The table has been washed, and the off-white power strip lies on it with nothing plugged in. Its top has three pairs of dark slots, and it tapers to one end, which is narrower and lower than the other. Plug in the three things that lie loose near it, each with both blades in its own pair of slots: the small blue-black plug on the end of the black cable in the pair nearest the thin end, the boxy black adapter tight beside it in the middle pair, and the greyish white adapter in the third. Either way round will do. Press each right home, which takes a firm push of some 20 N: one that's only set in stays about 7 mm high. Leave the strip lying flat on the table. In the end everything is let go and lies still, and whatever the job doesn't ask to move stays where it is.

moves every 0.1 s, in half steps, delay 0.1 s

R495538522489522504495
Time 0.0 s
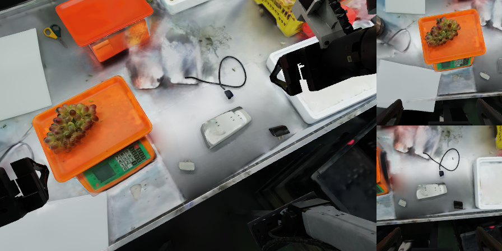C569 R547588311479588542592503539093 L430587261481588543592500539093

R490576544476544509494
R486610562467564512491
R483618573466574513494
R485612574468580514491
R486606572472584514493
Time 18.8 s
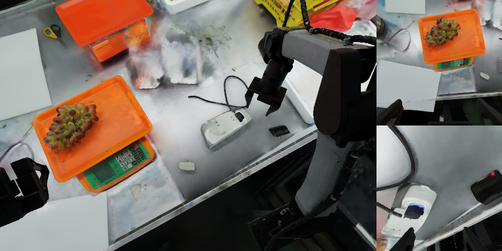C569 R555665323493596471589493455064 L430587261481588543592500539093

R568516473479416497507
R569518478482416496508
R569520478482416496505
R562520477482422496500
R560522478482428496500
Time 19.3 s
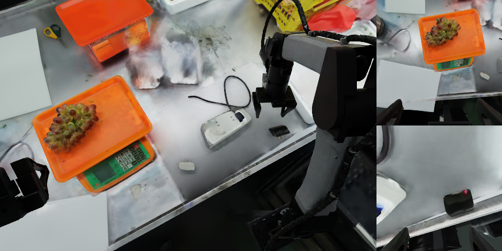C569 R567668319513592464599488507076 L430587261481588543592500539093

R548518486486444498500
R537516490487458499500
R525510493492474499500
R517510492494484499500
R511508490494490499500
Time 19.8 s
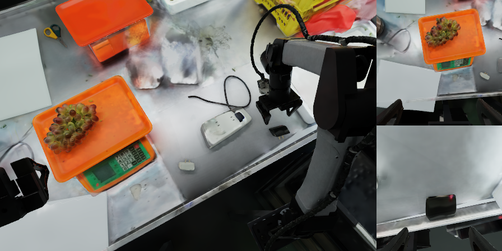C569 R572669318523591465594488531076 L430587261481588543592500539093

R508506491493494501500
R508506492495496502500
R507506490495498502500
R506504492
R503504493
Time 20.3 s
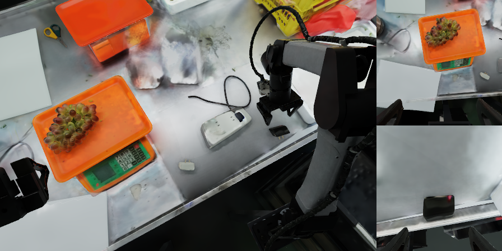C569 R573670318524590465593488534076 L430587261481588543592500539093

R502502495
R500500496
hold
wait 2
R507514488498498499500
R517528477496496498500
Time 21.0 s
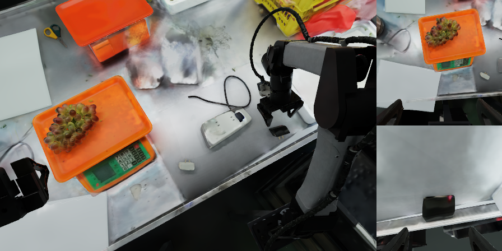C569 R574671317524590463593489534076 L430587261481588543592500539093

R520542474499494497500
R522548484
R516542498507496499500
R513536506507496499500
R508524512507498499500
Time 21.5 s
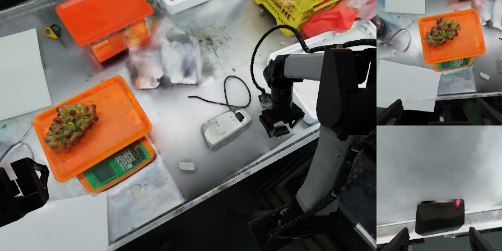C569 R577678310525588460593490536076 L430587261481588543592500539093

R504516511507498499500
R502510510
R503506508
R502504510
R502502510
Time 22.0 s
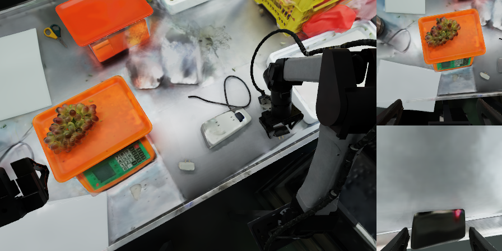C569 R578680310526589461592489537076 L430587261481588543592500539093

R500502509
R501502507
R500500504
hold
hold
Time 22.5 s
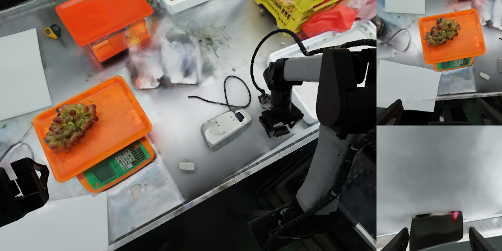C569 R578680311526589463592489537076 L430587261481588543592500539093

hold
R499500502500500500460
R499500502500500500460
R499500502500500500460
R500498500499500502460
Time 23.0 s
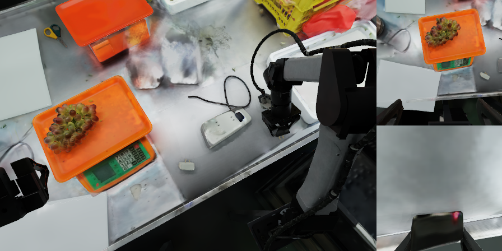C569 R578680311526589463592488537054 L430587261481588543592500539093

R500500500499500502460
R500500500500500500460
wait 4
R487450505511510496490
R472402510523520493490
R451380513541536487490
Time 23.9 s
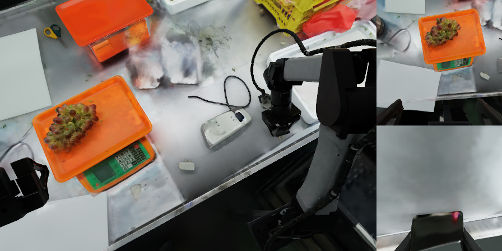C569 R578679311526589463593487535054 L430587261481588543592500539093

R434376517555546485490
R424410508558556482490
R426446500556562483490
R429466502558566482490
R434468515565568481490
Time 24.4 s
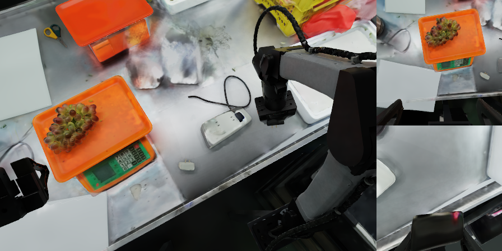C569 R565662314529594485596471506054 L430587261481588543592500539093

R436462527574568480490
R437458534579570480490
R440456533579570478490
R442454533581570479490
R443452536581570479490
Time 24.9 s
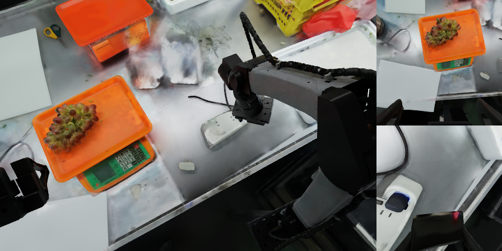C569 R551659316541591506586464462054 L430587261481588543592500539093

R443450536581570479490
R447460531578568477490
R452468520574568476490
R468488514563556480490
R480506511556546483490
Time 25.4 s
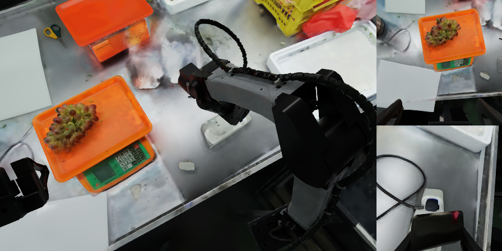C569 R535655322558578525558482420054 L430587261481588543592500539093

R500522504539530486490
R506530507528518490490
R505528509520510494490
R502526510517504496490
R503522508513500495490
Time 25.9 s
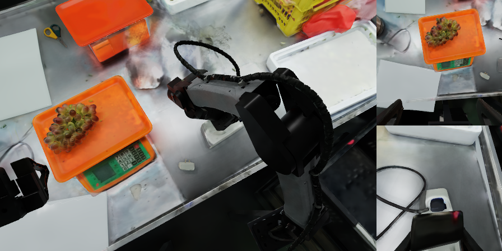C569 R534662321565572526546490412054 L430587261481588543592500539093

R504514506511500496490
R504504506509498495490
R505498504509498495490
R505496502507498494490
R505496502507498494490
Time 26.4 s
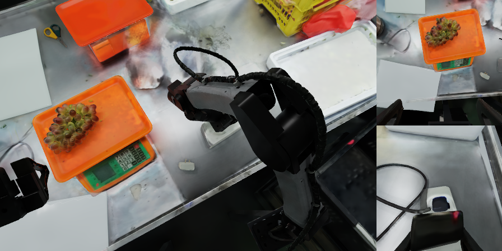C569 R534665322564572526545492411054 L430587261481588543592500539093

R505494502507498494490
R505494502507498494490
R505494502505498493490
R503494503504500495490
R501496503
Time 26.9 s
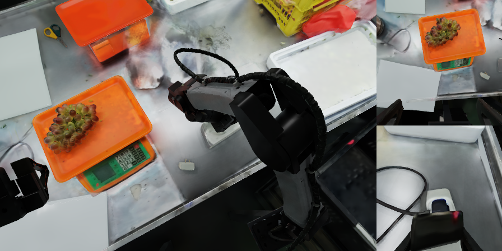C569 R535665322566570528546493411054 L430587261481588543592500539093

hold
hold
hold
hold
hold
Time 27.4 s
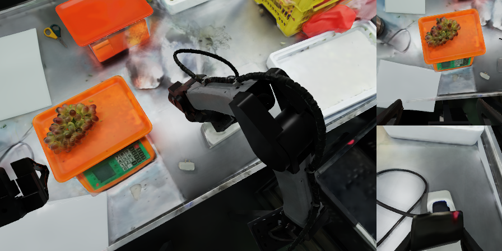C569 R535665323566569529545493411054 L430587261481588543592500539093

hold
hold
hold
hold
hold
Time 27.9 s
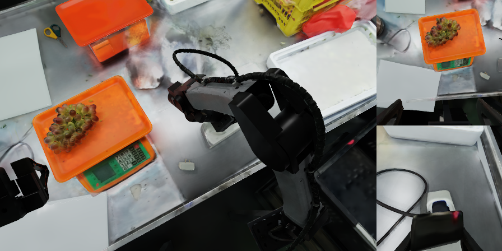C569 R535664323567569529545493411054 L430587261481588543592500539093

hold
R501506498
R501512498498498499490
R501518498
R501518498496498498490
R503516499
R503516499498498499490
R500516500
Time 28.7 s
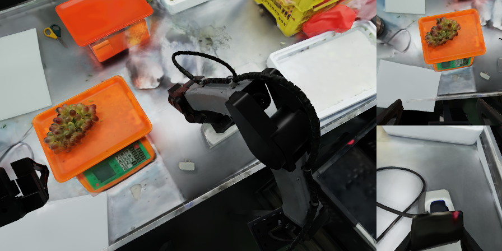C569 R536666322568568527545491411054 L430587261481588543592500539093

R503518499498498499490
R503520499
R503520499
R500520500
R501520498498498499490
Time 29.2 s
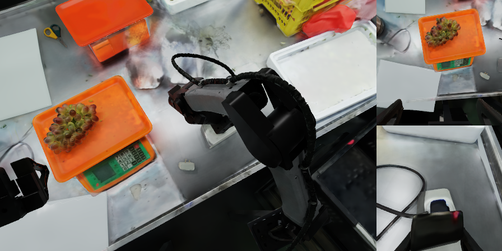C569 R536668322568568527545490411054 L430587261481588543592500539093

R502524496496498498490
R502526495
R502522495496500498490
R505522493
R506524492495500498490
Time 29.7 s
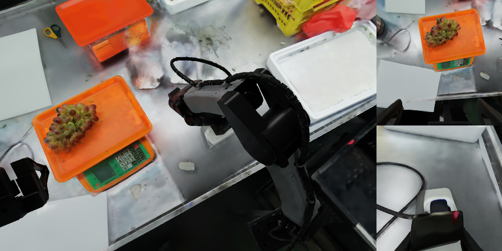C569 R536671322569567528546489412054 L430587261481588543592500539093

R506526492494500499490
R507528488492502499490
R508534486490502498490
R500500500500500500490
hold
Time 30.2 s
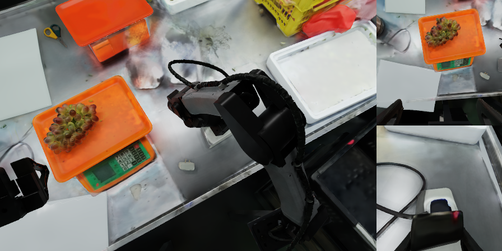C569 R536671322571565529547489412054 L430587261481588543592500539093

hold
hold
R500502500499500502522
R500502500499500502522
R500502500499500502520
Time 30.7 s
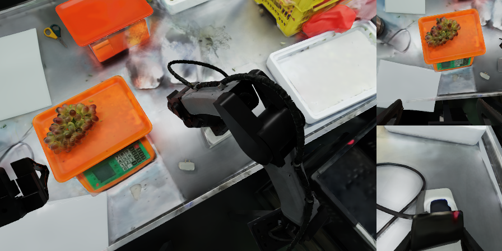C569 R536671322571565529547488412064 L430587261481588543592500539093

hold
hold
hold
hold
hold
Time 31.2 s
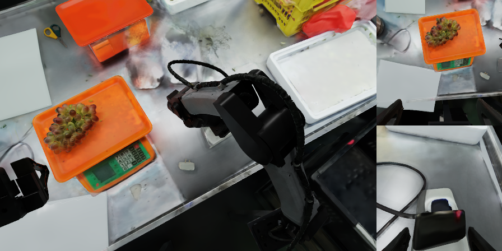C569 R536671322570565529547489413074 L430587261481588543592500539093

hold
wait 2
R498486499 L537534516490510498495
R493474497 L573568532481520494495
R489452495 L602598542475528493495
R483432495 L602600542474526495500
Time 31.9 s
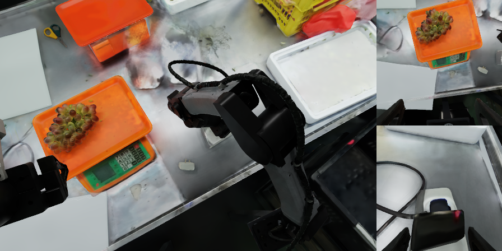C569 R536671322571565528547487412074 L439594264488592538595500530088

R485430500489476506493 L595598542475522498500
R488440501473450512493 L593598547477522499500
R494454499459428515482 L593604547475520498500
R488468508453416519485 L595604548475520498500
R485480520450410520479 L597604547475522498495
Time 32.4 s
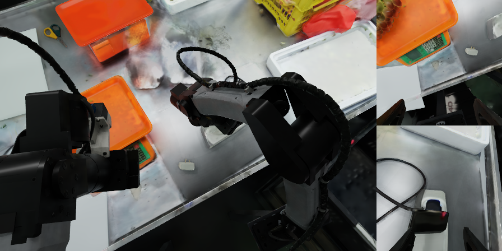C569 R537660320558574533568478430055 L464618272500598519600499504087

R482484521449406521486 L600604546475522498495
R479494519449402521479 L603606545473524497495
R476500516450398524486 L603606543473524497500
R475508513450396524479 L600610541474522495500
R475512511450396524486 L596610544479522493500
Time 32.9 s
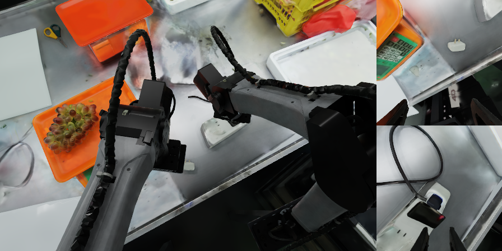C569 R538659321534590529593473476025 L483639279502600499599498486080

R474514510451396527479 L572614534485514494500
R474512510453396527486 L553618523490510493500
R470508513457404529500 L529604513495504496495
R472510510458410525500 L514594502497502497495
R474514500465428520500 L508572497499502497495
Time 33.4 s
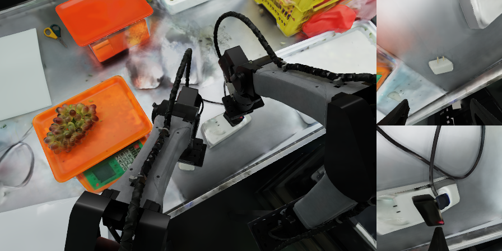C569 R539661323509599511593488536000 L495661285504600491597494477076

R478512495473444517500 L506552496
R481506494484464512500 L506532496
R483502499492478509500 L505520493
R485500504497488507500 L505516489494500499500
R485500509499494508500 L503514484491500500500
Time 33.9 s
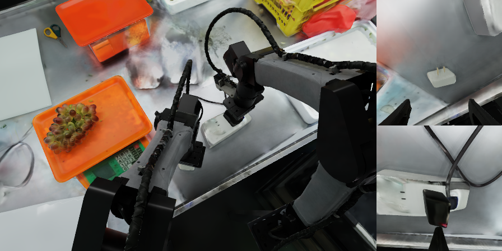C569 R538662321502600499580499560000 L495667286505600494597494477073

R485502509499496506500 L502514481491500500500
R484502511499498506500 L502514481490500502500
R487502510 L501512483491500500500
R491502505 L499508487493500501500
R495500502 L500502491
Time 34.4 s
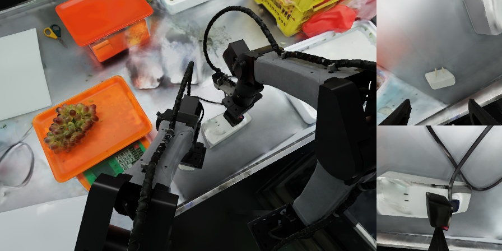C569 R536662322500600498579502561000 L496669285505600492597493476073

L499500493
L498500495
hold
hold
hold
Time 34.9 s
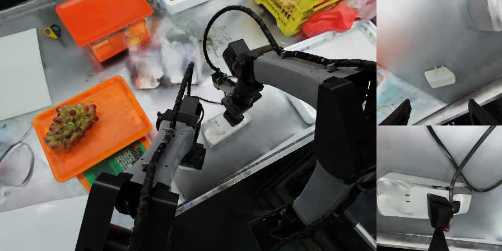C569 R536662322499600498579502561000 L496669285505599490597493477073

hold
R504508500
R507516499
R507518499
R507526499
R509530495
R510534493
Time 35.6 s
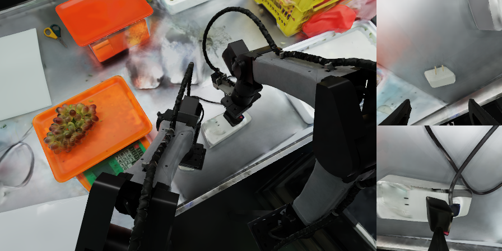C569 R535664323499600499579502562000 L496669284505599490597493477073

R510534493
R509534495
R509534495
R508540492
R509548489
